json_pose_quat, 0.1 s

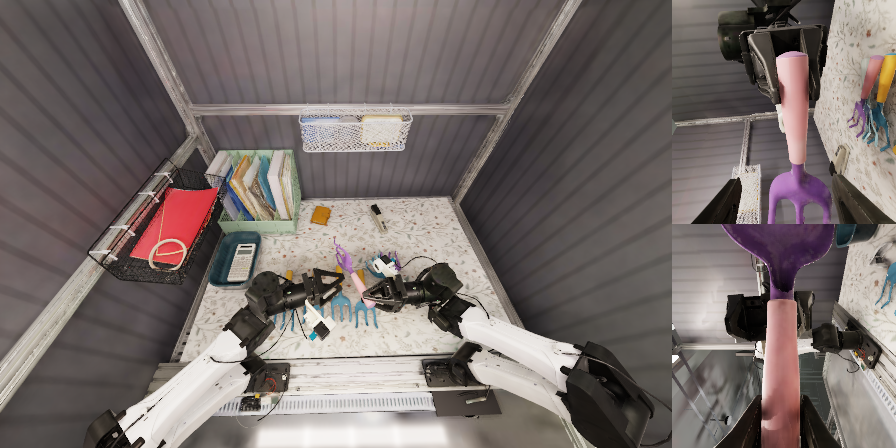R 151 -23 240, -8 100 2, -4 1 -100, 24. L 184 53 256, 30 -95 -6, 2 7 -100, 67. Camera -50 59 796, 63 -1 -78, -2 -100 -1
{"right": {"position": [0.151, -0.023, 0.240], "rotation": [0.712, -0.701, -0.014, 0.042], "gripper": 0.024}, "left": {"position": [0.184, 0.053, 0.256], "rotation": [0.119, -0.095, 0.723, -0.674], "gripper": 0.067}}

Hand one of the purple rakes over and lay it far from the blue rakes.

{"right": {"position": [0.151, -0.022, 0.252], "rotation": [0.723, -0.690, -0.030, 0.021], "gripper": 0.004}, "left": {"gripper": 0.068}}
